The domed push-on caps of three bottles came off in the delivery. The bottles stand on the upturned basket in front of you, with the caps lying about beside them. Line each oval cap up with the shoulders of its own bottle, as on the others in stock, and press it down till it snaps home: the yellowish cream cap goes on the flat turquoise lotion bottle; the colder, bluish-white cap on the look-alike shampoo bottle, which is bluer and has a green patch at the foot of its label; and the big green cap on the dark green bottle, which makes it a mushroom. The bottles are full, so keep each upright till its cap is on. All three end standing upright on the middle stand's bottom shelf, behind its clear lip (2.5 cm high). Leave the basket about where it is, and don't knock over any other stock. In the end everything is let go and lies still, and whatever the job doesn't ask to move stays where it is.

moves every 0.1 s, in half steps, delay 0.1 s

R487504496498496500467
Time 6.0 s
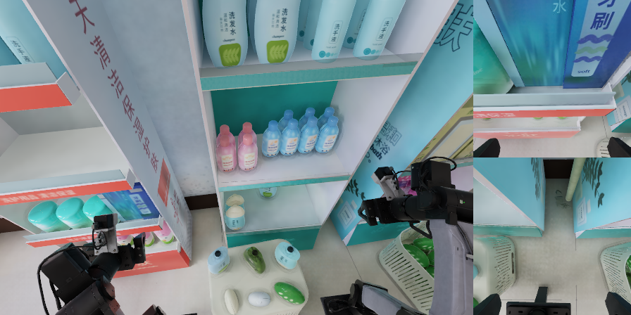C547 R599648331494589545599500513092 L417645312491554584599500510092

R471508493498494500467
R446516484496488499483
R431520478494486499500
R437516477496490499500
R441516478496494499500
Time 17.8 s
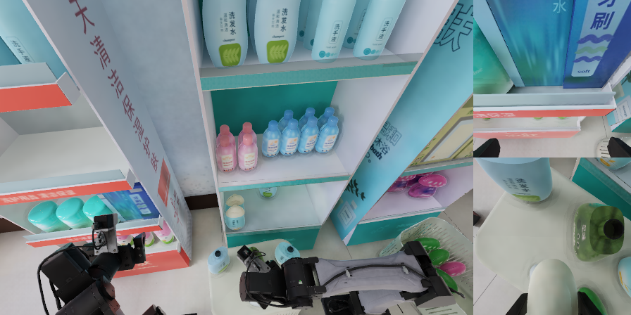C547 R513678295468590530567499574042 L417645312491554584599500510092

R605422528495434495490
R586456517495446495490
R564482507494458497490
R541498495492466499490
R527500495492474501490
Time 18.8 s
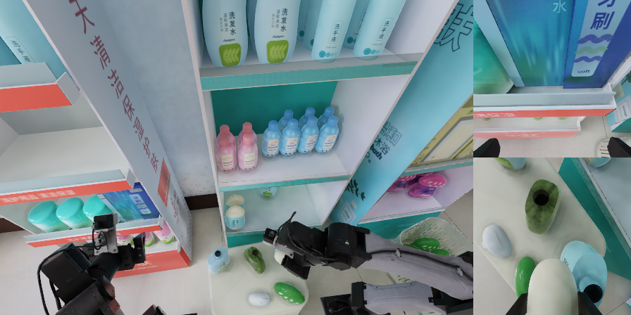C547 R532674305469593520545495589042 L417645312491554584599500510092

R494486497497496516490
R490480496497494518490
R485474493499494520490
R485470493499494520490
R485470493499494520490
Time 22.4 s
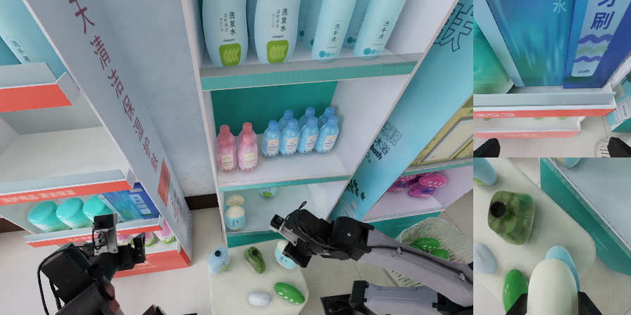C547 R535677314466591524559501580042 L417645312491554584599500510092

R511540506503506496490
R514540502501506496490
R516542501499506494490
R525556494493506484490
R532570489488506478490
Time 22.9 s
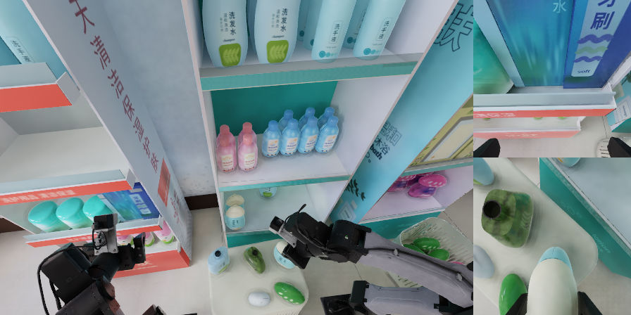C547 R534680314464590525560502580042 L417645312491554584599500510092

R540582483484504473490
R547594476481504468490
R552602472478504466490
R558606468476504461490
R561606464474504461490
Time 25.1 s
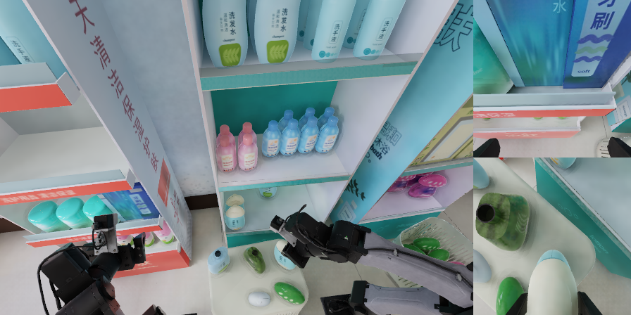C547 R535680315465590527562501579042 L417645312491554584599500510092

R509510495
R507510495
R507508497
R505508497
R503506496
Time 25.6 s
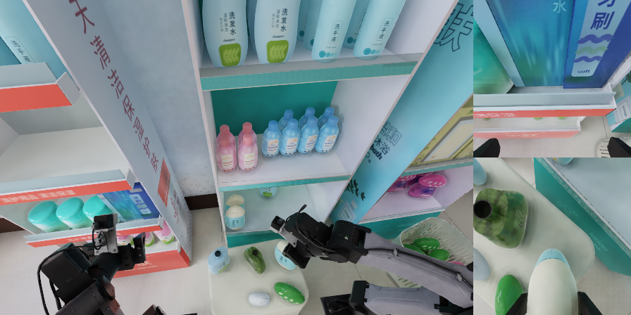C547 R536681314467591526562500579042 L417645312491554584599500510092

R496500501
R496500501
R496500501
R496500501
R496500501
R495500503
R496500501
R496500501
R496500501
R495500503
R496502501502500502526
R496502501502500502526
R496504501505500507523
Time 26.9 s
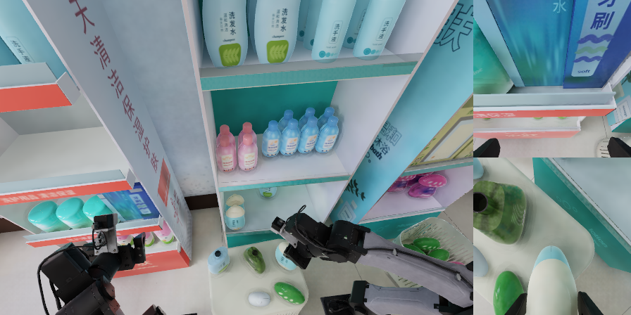C547 R537682314469592525562500579054 L417645312491554584599500510092

R493496505510500514500
R488490508520500526500
R479480515530500540500
R474474520536500549500
R466470522541500554500
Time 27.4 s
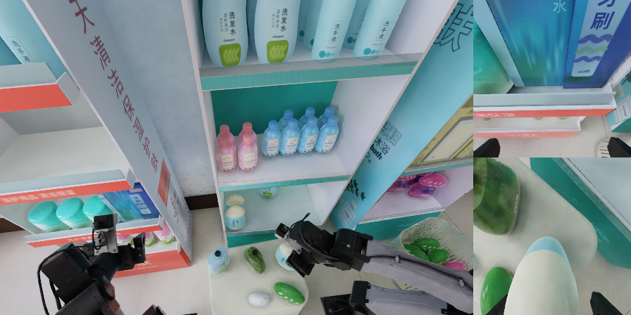C547 R541689312465589529562499579066 L417645312491554584599500510092

R461466526543500556500
R459462527545500559500
R458456529544502561500
R457452527544500561500
R459446527544500561500
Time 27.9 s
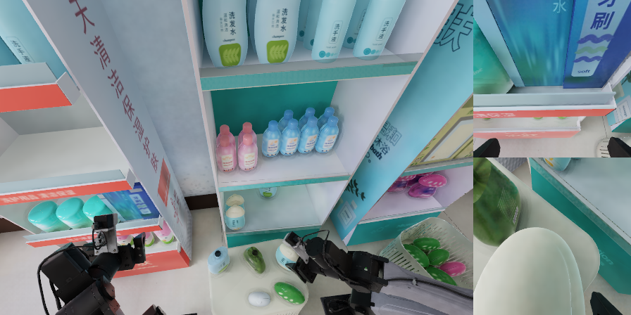C547 R540694312448575542562499579066 L417645312491554584599500510092

R459440527545500559500
R461434524539500554500
R464428522534500547500
R468424521526502539500
R473428518521502532500
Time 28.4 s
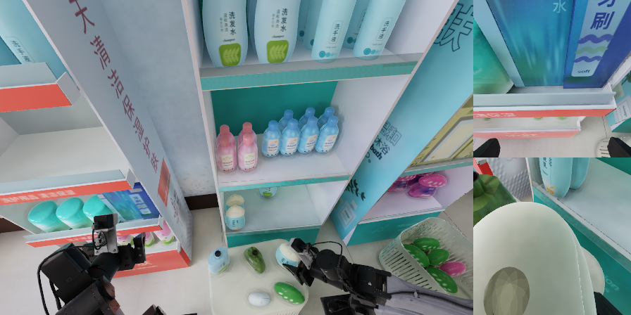C547 R538696314436557552562499579066 L417645312491554584599500510092

R475434514518500527500
R480440511516500523500
R480444509515500521500
R482450509513500519500
R486462508508500514500
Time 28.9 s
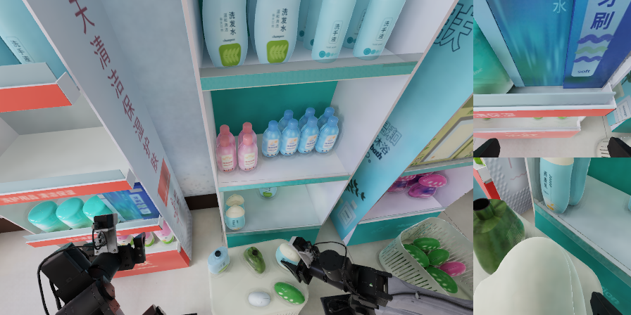C547 R536692315432549555562499578066 L417645312491554584599500510092

R491472507506500511500
R495480503503500507500
R497486504
R500492502
R498494500
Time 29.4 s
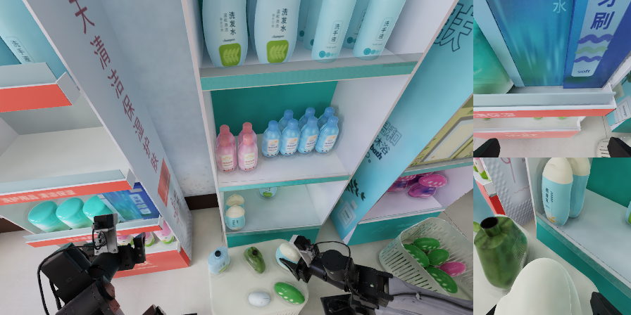C547 R535688316430544556562499579066 L417645312491554584599500510092

R498494500
R498494500
R498494498
R498496498
hold
R500504498
R500504498
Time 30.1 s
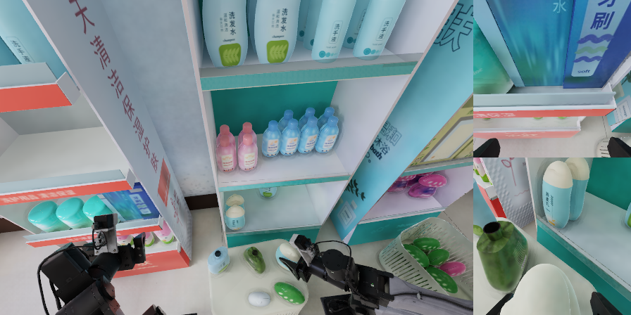C547 R535687316429543556562499579066 L417645312491554584599500510092

R500504498
R500504498
R500504498500500500460
R502504498500500500460
R502504500500500500460
R502506500498502498460
R502506498498500498460
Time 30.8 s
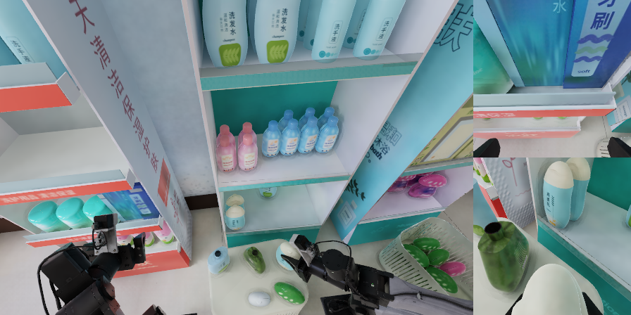C547 R535687316429543556562500579042 L417645312491554584599500510092

R502506500498500498460
R502482500
R502462498
R500446500
R496430501
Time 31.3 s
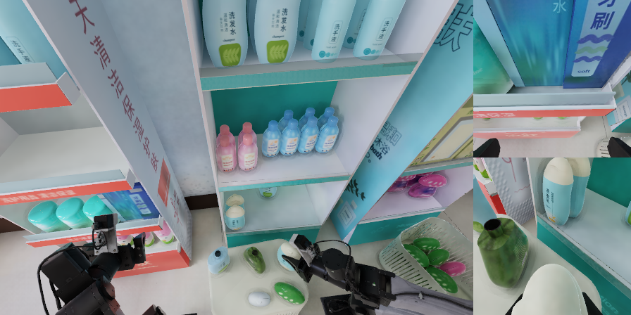C547 R536686315431547555561498579042 L417645312491554584599500510092

R491436505505500509490
R491450505504500511490
R491468505505500509490
R491470505505500509490
R489466504506500511490
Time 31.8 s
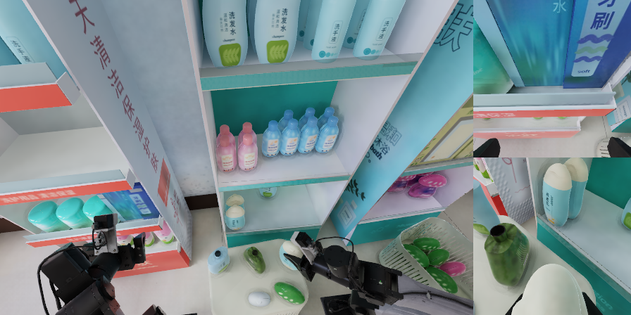C547 R536682315431548555561498579042 L417645312491554584599500510092

R489464506506500513490
R489464506506500513490
R489466506506500513490
R489470504504500511490
R491478505505500509490
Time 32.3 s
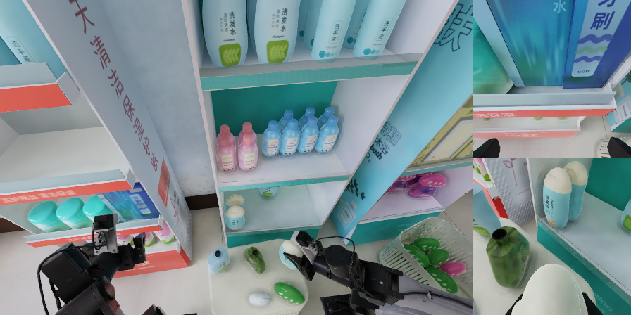C547 R536680315430546555561499579042 L417645312491554584599500510092

R493484503503500507490
R498494502
hold
hold
R500504500
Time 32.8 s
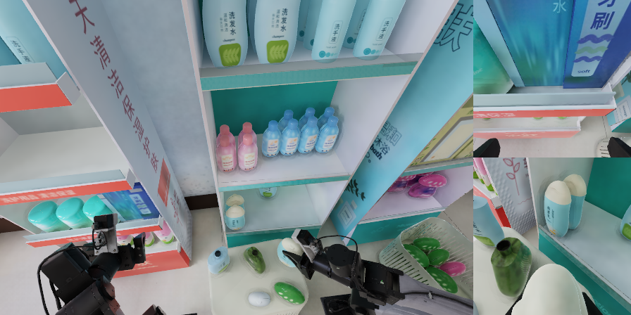C547 R535677316429542556562500579042 L417645312491554584599500510092

R502506500
R502504500
hold
R500506500
R500504500
R500504498
hold
R509504508498504498490
R517506519498508498490
R537508541498516498490
R549512555498520498490
R540514539498514498490
R539516535499510496490
R540520537499510496490
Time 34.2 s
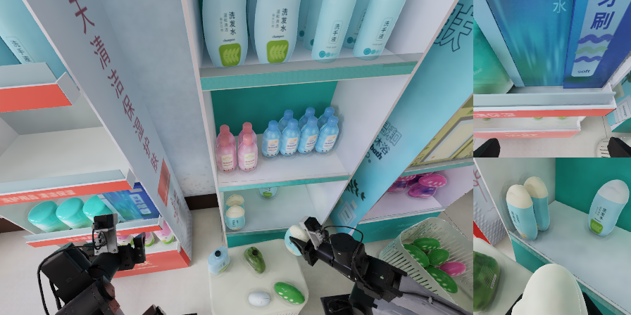C547 R544677327439542567574500567042 L417645312491554584599500510092

R550524549497514495490
R551526556496516497490
R541528556496514497490
R537528557498514498490
R527526564498514498490
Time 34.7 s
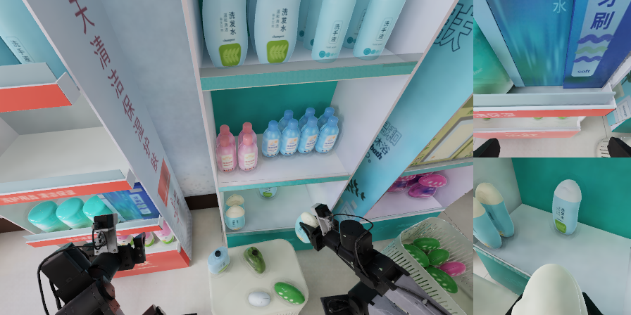C547 R556678339452542577585500553042 L417645312491554584599500510092

R522520571500516500490
R515512576502518502490
R508502583504520503490
R505484590508524503490
R503466600513530504490
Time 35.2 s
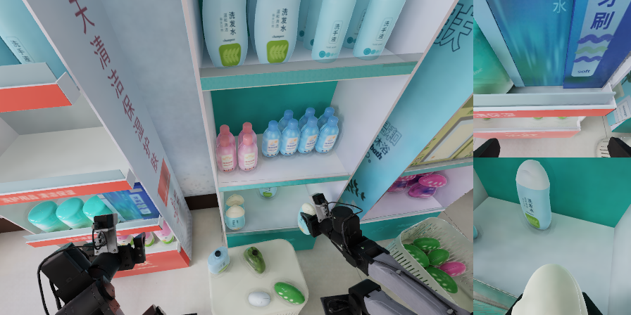C547 R560686353464550579591500542042 L417645312491554584599500510092

R508462607517536505490
R509468599515538507490
R511478587511536506490
R510480559509528506490
R508492534510524504490
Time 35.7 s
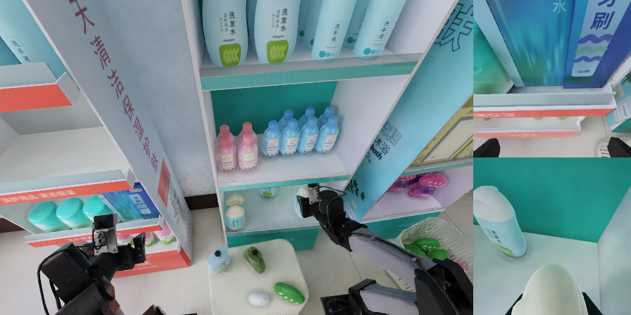C547 R561686371479548585597499525042 L417645312491554584599500510092

R505506515508520503490
R503520509506518503490
R506528503502516500490
R509532497500516500490
R509532493498512500490
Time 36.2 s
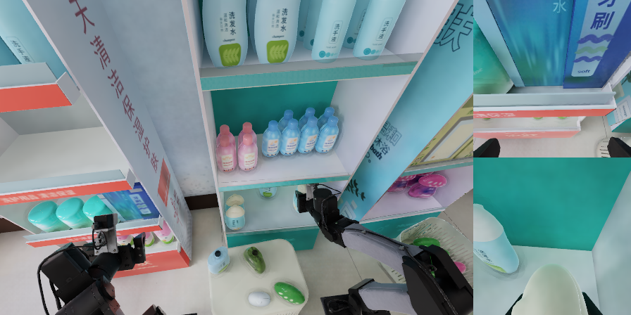C547 R560686375486543589599499516042 L417645312491554584599500510092

R510534490498512500490
R508536487496510499490
R508540487496510497490
R508542487496510497490
R508536487496510497490
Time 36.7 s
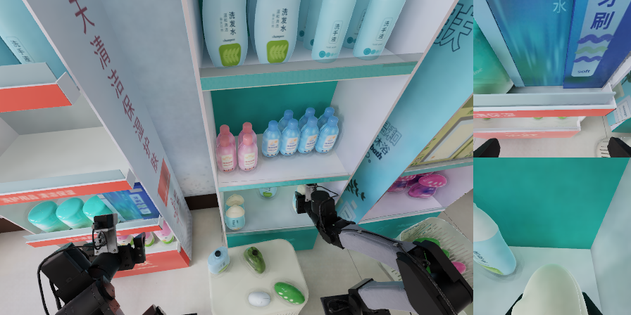C547 R561688375488542590599500513042 L417645312491554584599500510092

R508530487496508497490
R508522489496506499490
R510522490496506499490
R508526487494506497490
R508526487494506497490
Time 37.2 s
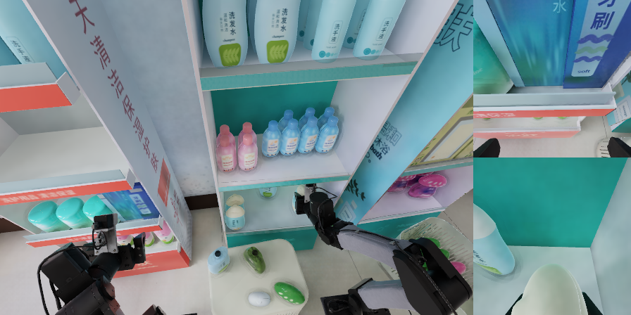C547 R561689375489542590599500512042 L417645312491554584599500510092

R508524489494504497490
R505516493
R505508497
hold
hold
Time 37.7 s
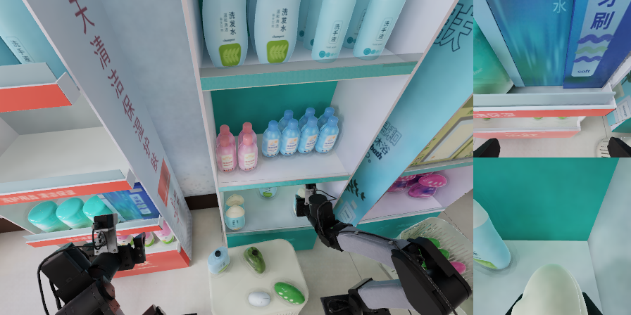C547 R562692373491544590599499510042 L417645312491554584599500510092

hold
R500510498
R500518498
R500524500
R498522502
R498512502502500500524
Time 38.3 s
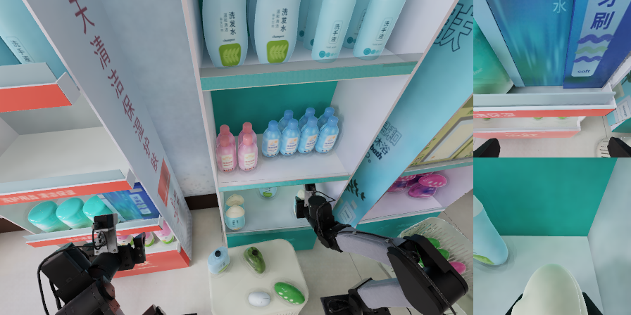C547 R562694373492544589600499510042 L417645312491554584599500510092

R498512498500500500524
R501506482498500500522
R505508462492498497500
R507500434489498496500
R511486417489498496500
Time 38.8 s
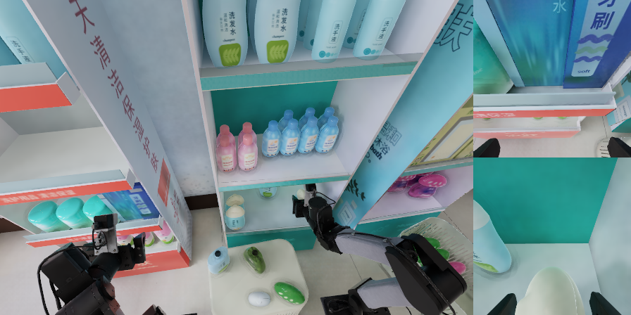C547 R561691372491538592600501509065 L417645312491554584599500510092

R514500421485498493500
R511522415474490487508
R506542408463482481508
R502548417463482481505
R492552415459472479500
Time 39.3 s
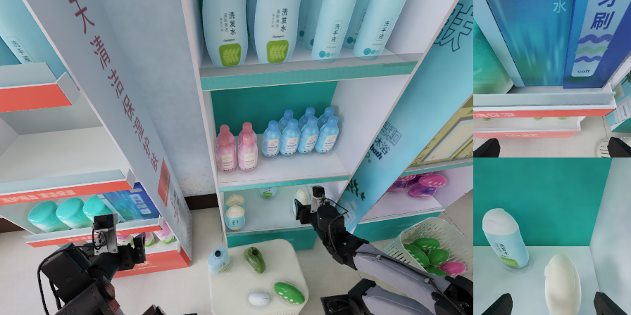C547 R560680360486534593599504514072 L417645312491554584599500510092

R481556413453462478500
R471546401451452477500
R461526396453446478500
R461520388454446476500
R464526380452448473500
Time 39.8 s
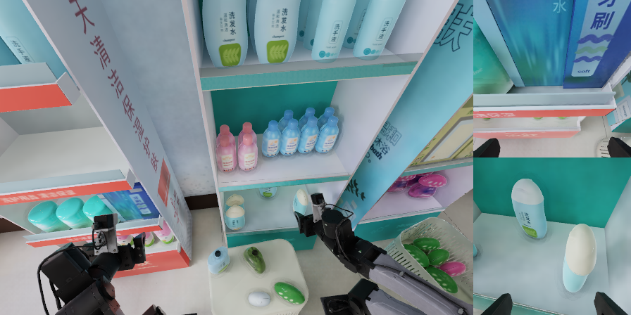C547 R556680348472548583595502531073 L417645312491554584599500510092

R480534395456458474500
R490534393456464472500
R493530387457466470500
R493522389460468473500
R499518388460472473500
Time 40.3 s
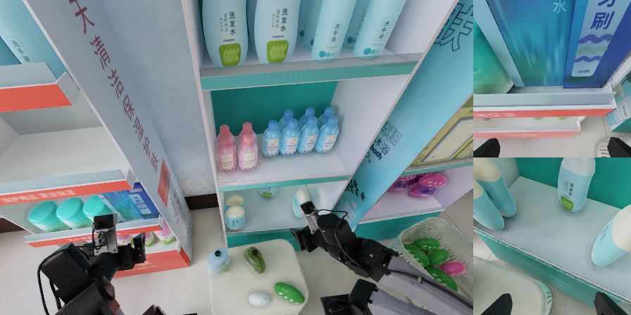C547 R547678331458564565584499555073 L417645312491554584599500510092

R507522388459474468500
R512524397461478469500
R516530397461478465500
R518540396461478459500
R525538415468482462500
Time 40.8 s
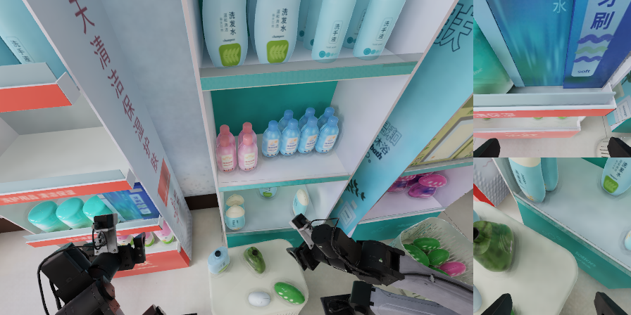C547 R540677314454576546572502570073 L417645312491554584599500510092

R526542421470480460500
R527548417471476458500
R517548412469470456500
R519546416471470458500
R525542429472476463500
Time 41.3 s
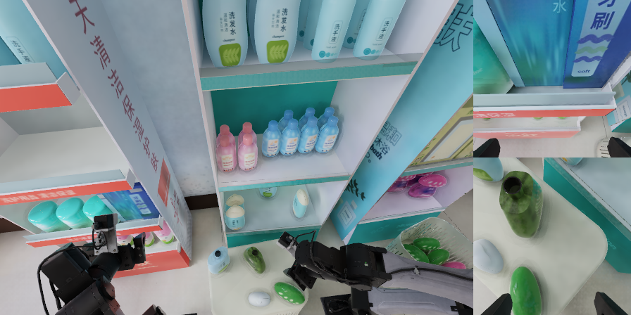C547 R536682303460586532561499579073 L417645312491554584599500510092

R529536436476478465500
R530530444477482468500
R531526449481482470500
R534522455483486471500
R536518458482486473500
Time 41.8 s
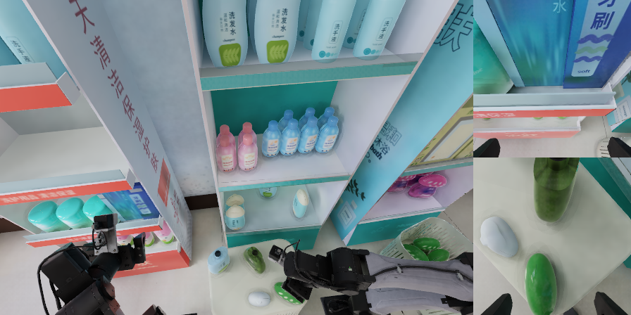C547 R533687296466591522551499586073 L417645312491554584599500510092

R537516464482488473500
R539516464484488473500
R539518462485488471500
R539518462485486471500
R542514469486490473500
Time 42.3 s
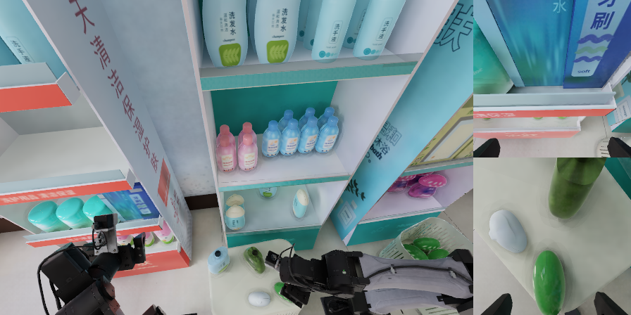C547 R532689293468593518547499588073 L417645312491554584599500510092

R545510475486492475500
R547508478488494478500
R547508478488494478500
R547508478488494476500
R544508481490494478500
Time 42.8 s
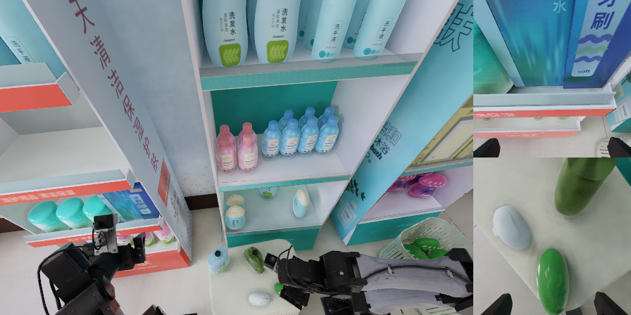C547 R532689292469594516546500589073 L417645312491554584599500510092

R541512485492496478500
R538514490495496481500
R534512494497498483500
R525508498500498488500
R516504501499500492500
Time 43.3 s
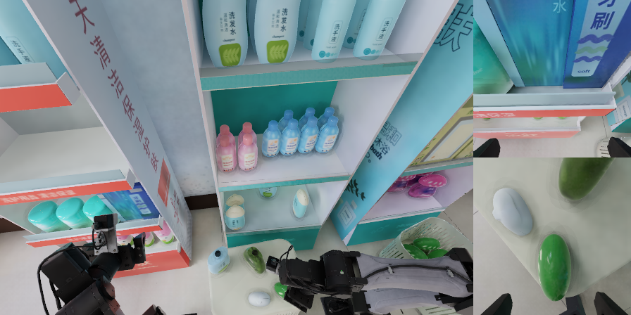C547 R536690289476596511545500589073 L417645312491554584599500510092

R508502501
hold
hold
R496498501
R496498501
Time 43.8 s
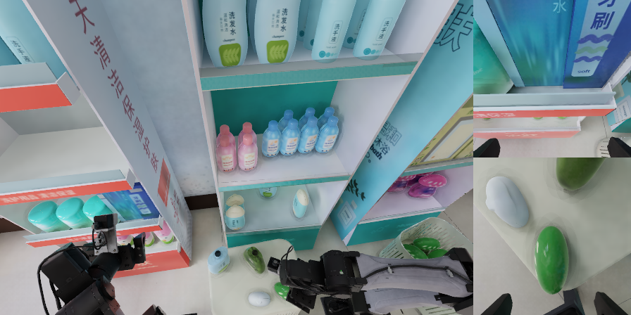C547 R537690289478597511544500590073 L417645312491554584599500510092

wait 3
R498518500502498502500
R498536500
R502560500500496500500
R502572500502494502500
R496558501501494504500
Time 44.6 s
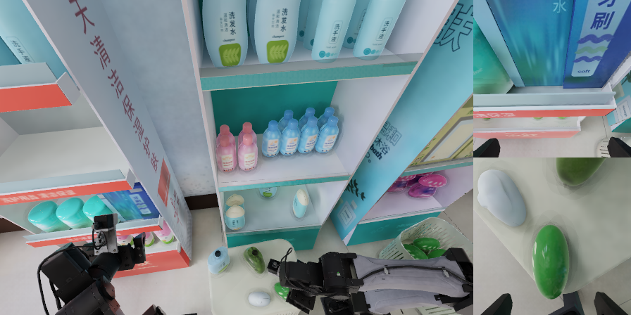C547 R539697289481598511543498590073 L417645312491554584599500510092

R488548500501496506500
R484542501501498508500
R490546500501498506500
R494544499
R494532499
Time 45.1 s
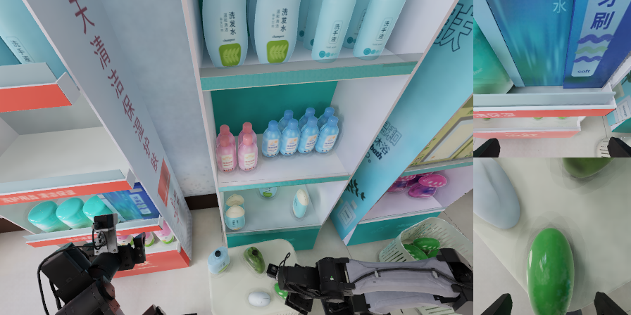C547 R538703289479597511542498591073 L417645312491554584599500510092

R494528501
R496528501
R500532500
R500534500
R500532500
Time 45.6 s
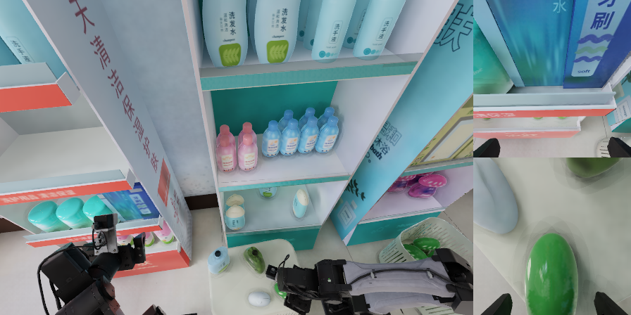C547 R537706289478597511542499591073 L417645312491554584599500510092

R500526500
R500520500
R500516500
R502516498
R504516499
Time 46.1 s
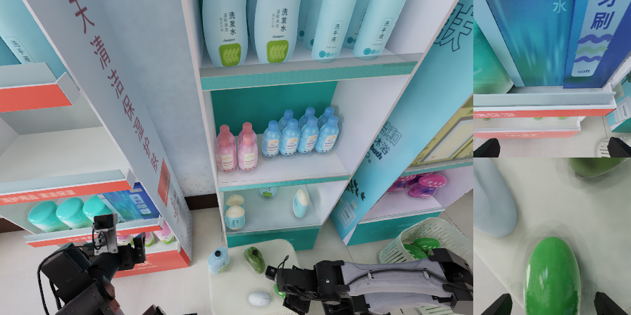C547 R537708289477597511541499591073 L417645312491554584599500510092

R504514499
R500506500500500500460
R498502500500500502460
R498500500500500500460
R500500500500500500460
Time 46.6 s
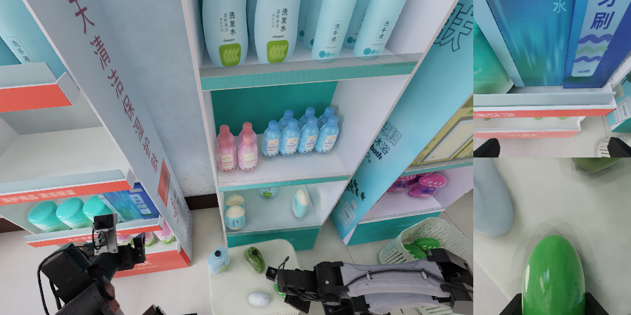C547 R537710289477597511541499591050 L417645312491554584599500510092

R500500500498500500460
R502500500498500500460
hold
hold
hold
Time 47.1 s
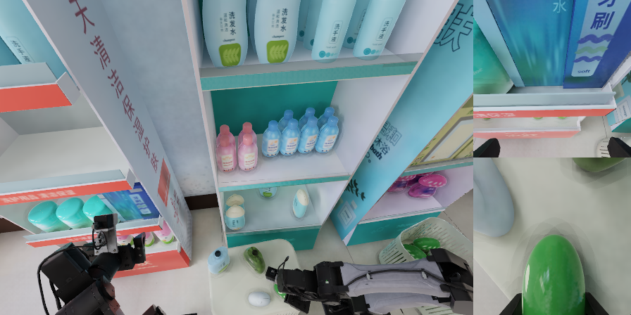C547 R537710289477597511541499591050 L417645312491554584599500510092

hold
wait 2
R502486500
R504470501500502500490
R508434503500504500490
R510398504502506500490
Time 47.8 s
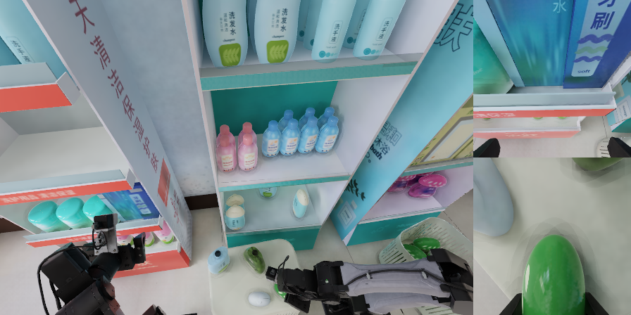C547 R538709289478597510541500591050 L417645312491554584599500510092

R496366510502510502490
R496360511502512498490
R475380518501518494490
R458402521500522488490
R445438523498522486490
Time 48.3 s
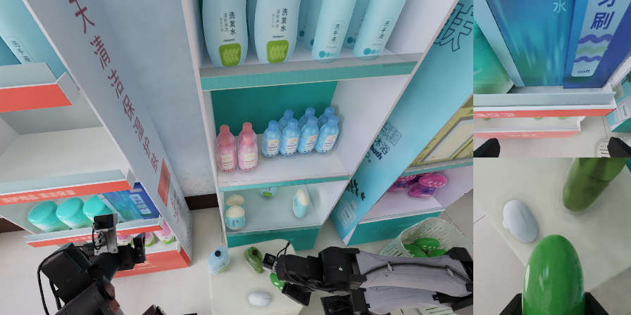C547 R530685291472595511544502590050 L417645312491554584599500510092

R443454525500522488490
R447462523501520492490
R443460525503520492490
R441460524505520495490
R445464525505518495490
